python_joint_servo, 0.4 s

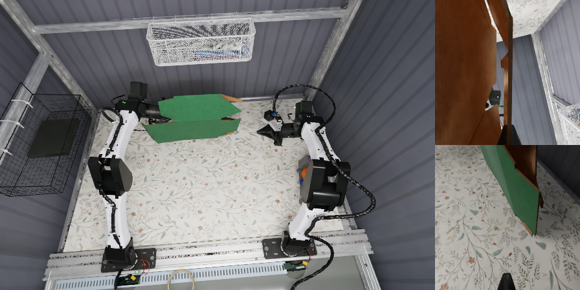R joints -10 106 85 -51 -59 -70, 415 -235 185, 32 81 -48, 94 -35 3, 0. L joints -9 133 131 -54 63 -111, 504 75 227, 11 -92 -38, 97 2 25, 2. Camera -87 -37 962, 51 -2 -86, -7 -100 -1
right.servo_j([-0.180, 1.848, 1.492, -0.882, -1.034, -1.230])
right.gripper.move(0.000)
left.servo_j([-0.155, 2.330, 2.289, -0.938, 1.106, -1.942])
left.gripper.move(0.002)

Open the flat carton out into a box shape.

right.servo_j([-0.168, 1.878, 1.498, -0.865, -1.013, -1.219])
left.servo_j([-0.157, 2.363, 2.238, -0.948, 1.184, -1.939])
left.gripper.move(0.000)
